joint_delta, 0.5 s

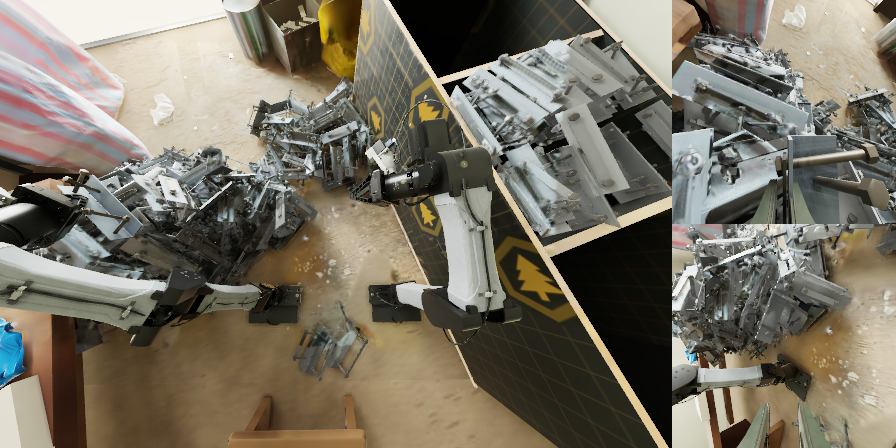R joints 9 90 106 -90 -50 10, 266 -58 335, 6 78 -62, 14 -63 -77, 21. L joints 64 106 147 -94 28 6, 231 528 406, 65 28 -70, 64 -71 31, 10. Camera 82 -1 774, 25 -1 -97, -1 -100 1

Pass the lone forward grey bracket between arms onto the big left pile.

R500500500500500500501 L488503488502481492490
